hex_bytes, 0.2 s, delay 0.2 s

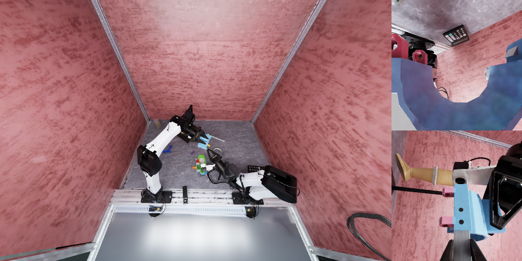R 96 646 365, -58 -18 80, -8 -96 -28, 16. L 69 585 406, 82 53 -22, 42 -29 86, 34. Camera 873, 1 77 64, 100 -1 0

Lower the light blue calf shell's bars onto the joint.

800800800800800800FFF7FE8047FD8008008009F0
